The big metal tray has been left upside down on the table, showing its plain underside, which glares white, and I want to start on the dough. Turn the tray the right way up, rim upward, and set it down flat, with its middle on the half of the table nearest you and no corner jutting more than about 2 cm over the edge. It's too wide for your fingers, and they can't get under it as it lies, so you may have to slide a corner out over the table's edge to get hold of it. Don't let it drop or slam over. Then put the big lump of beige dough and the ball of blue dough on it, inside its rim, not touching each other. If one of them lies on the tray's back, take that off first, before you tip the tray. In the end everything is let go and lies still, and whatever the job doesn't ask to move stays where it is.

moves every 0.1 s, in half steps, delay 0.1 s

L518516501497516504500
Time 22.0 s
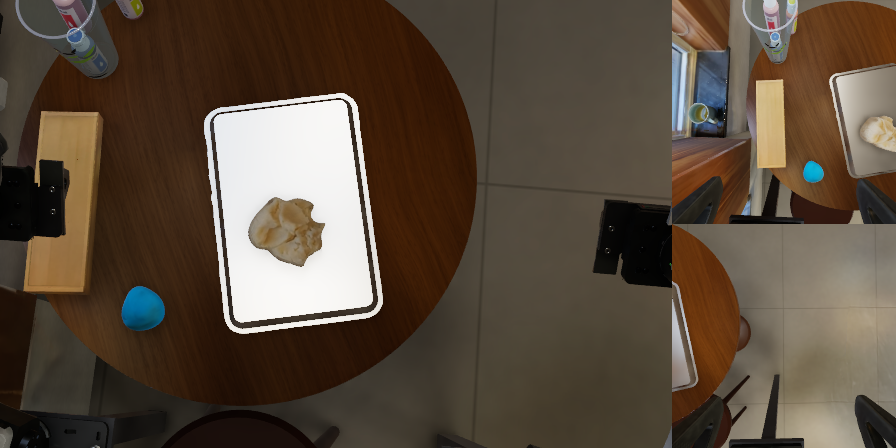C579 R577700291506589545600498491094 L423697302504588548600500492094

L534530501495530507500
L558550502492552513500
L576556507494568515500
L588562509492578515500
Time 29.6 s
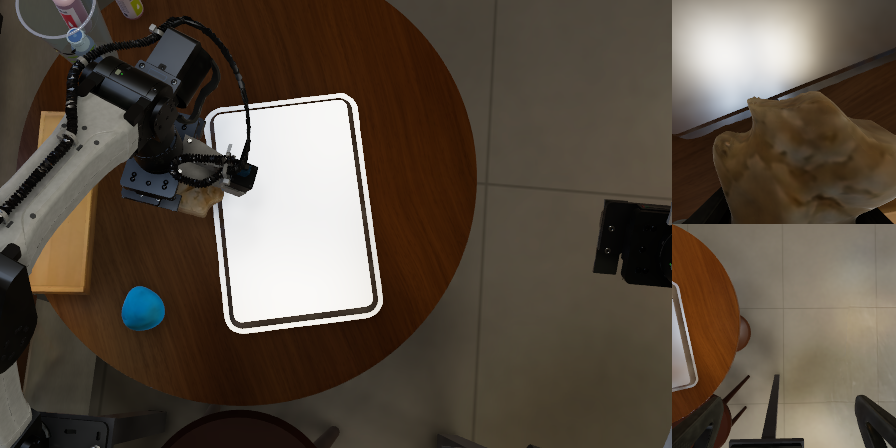C579 R577700291506589545600498491094 L445759319500600492475492404069

L425514542511514492500
L457534530511512494500
L483544522511512494500
L493548521511508494500
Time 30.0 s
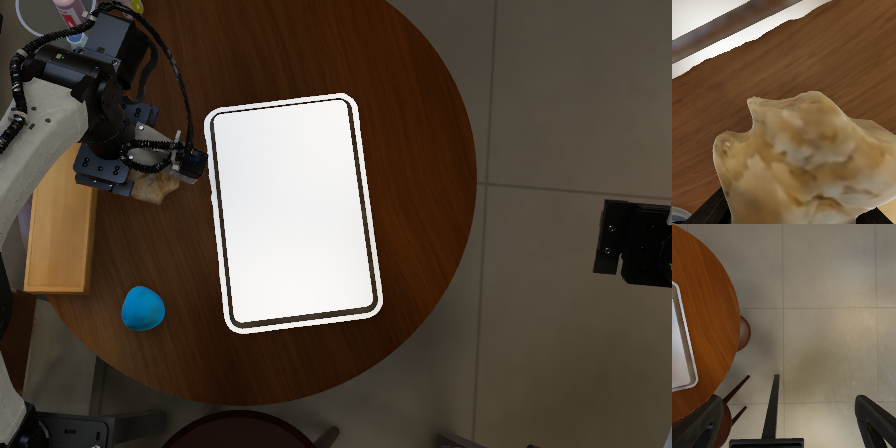C579 R577700291506589545600498491094 L435764321501600492472492404069

L497540522511506494500
L497528520509504495500
L497510520509502495500
L497500520509502495500
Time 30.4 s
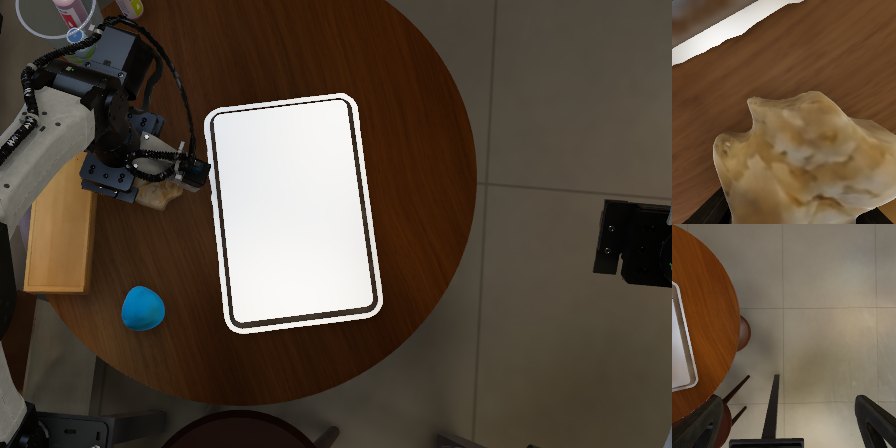C579 R577700291506589545600498491094 L435771322502600493470494405069

L496498516507502495514
L494498511507502495505
L495496509505502497500
L493496509505502497495
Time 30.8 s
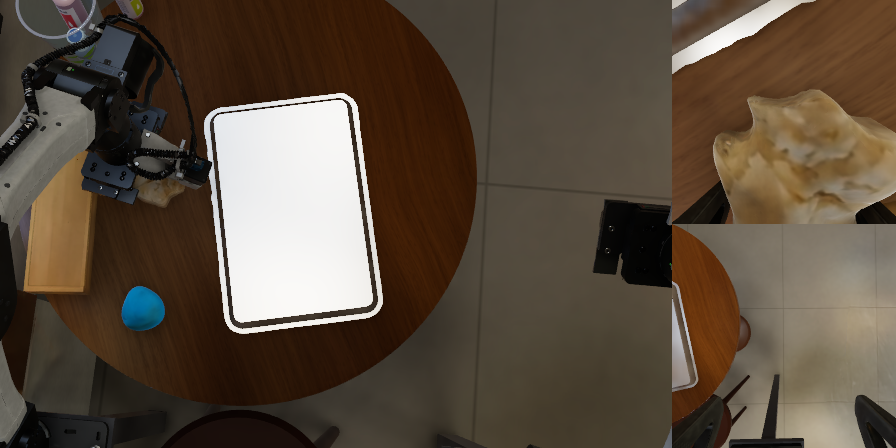C579 R577700291506589545600498491094 L436771323502600495470496405077

L493496507
L495496507
L495494507
L495494505502498498514
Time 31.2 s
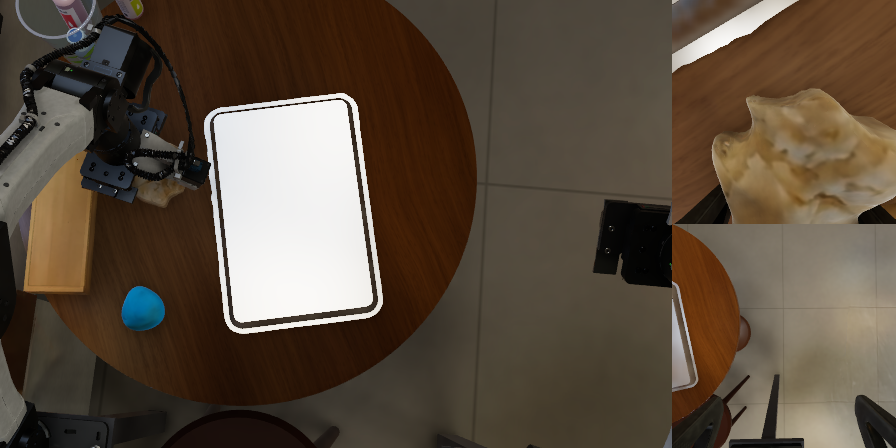C579 R577700291506589545600498491094 L435771323503600495468496405075

L497494506502498498514
L499492504502500498509
L504492499
L507492497
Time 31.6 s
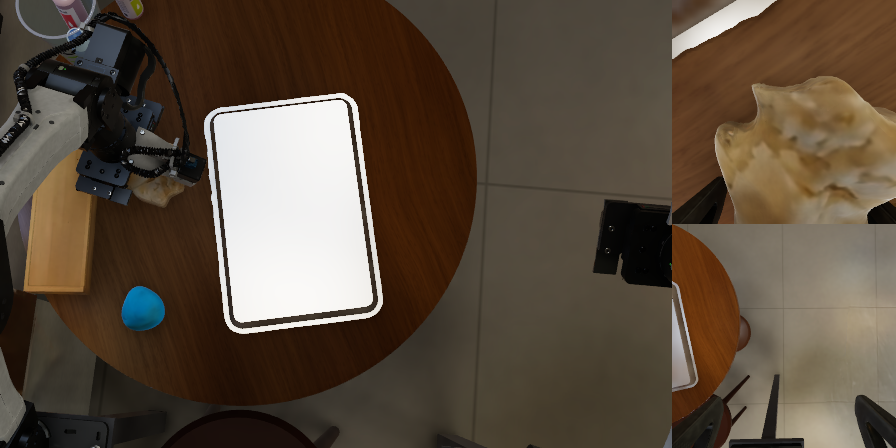C579 R577700291506589545600498491094 L434772324504600496469497405088

L505492497
L505492497500500500506
L505494497500500500506
L505494497
L503496496
